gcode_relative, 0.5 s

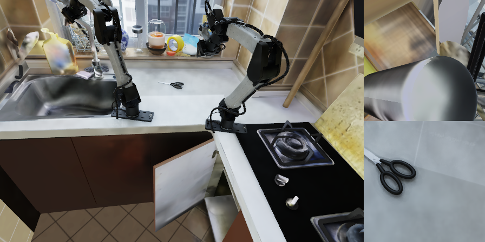R 253 -71 245, 54 34 -77, 53 -85 0, 49. L 361 635 309, 50 56 -66, 86 -42 29, 58. Camera -760 -41 663, 76 3 -65, 11 -99 8

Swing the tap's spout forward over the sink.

T1 G91 G1 X8.7 Y-52.9 Z-12.3 A-2.0 B3.8 C-10.1 S49.9
T2 G91 G1 X0.0 Y-0.1 Z0.2 A-0.3 B0.1 C0.0 S17.1
